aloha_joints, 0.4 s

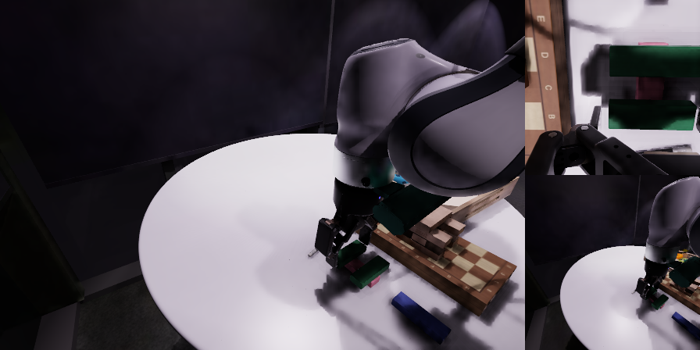R joints 29 20 0 -124 -2 143 28, 490 274 22, -1 0 -100, -10 100 0, 87. Camera 257 557 387, 78 -38 -49, -46 -89 -4
[0.506, 0.347, 0.002, -2.172, -0.036, 2.488, 0.482, 1.00]

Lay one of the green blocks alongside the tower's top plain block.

[0.506, 0.347, 0.002, -2.172, -0.036, 2.491, 0.489, 0.55]
